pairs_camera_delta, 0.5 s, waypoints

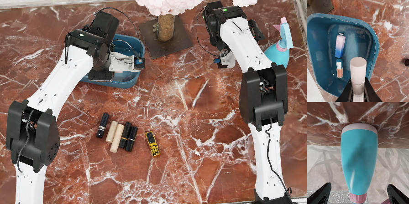R 322 -149 1192, 81 13 58, -14 -91 40, 87. L -134 -95 1178, 6 14 99, -4 99 -14, 18. Camera 1149, 0 -40 -92

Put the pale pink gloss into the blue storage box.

R: position x=+0 y=+0 z=+0 rotation rx=+0.0 ry=+0.0 rz=+0.1 grip=+1 | L: position x=-21 y=-24 z=+53 rotation rx=+2.2 ry=+1.9 rz=+6.3 grip=-18
